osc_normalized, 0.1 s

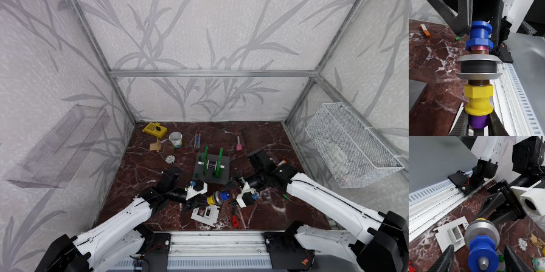R 134 -32 212, -30 86 -42, 70 50 52, 59. L 129 49 158, -12 -92 -38, -98 5 19, 22. Camera -51 61 800, 64 -1 -77, -1 -100 0

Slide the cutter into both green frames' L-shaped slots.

[-0.005, 0.007, -0.008, 0.008, -0.004, 0.018, -0.27, 0.002, 0.001, -0.003, 0.000, 0.000, 0.000, 0.77]
